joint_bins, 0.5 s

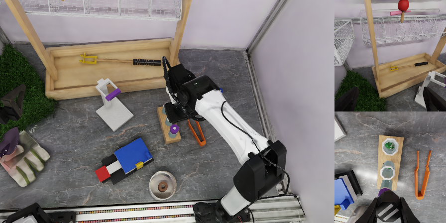R joints 28 102 90 -70 1 10, 323 -141 147, 14 6 -99, 28 -96 -2, 31. L joints 25 53 53 -11 39 8, 326 333 346, 95 -25 -17, -25 -97 -1, 90. Camera 5 -6 865, 42 -13 -90, -6 -99 11

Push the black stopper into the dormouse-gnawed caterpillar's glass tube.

130 131 122 135 130 132 56 128 128 128 128 128 128 255
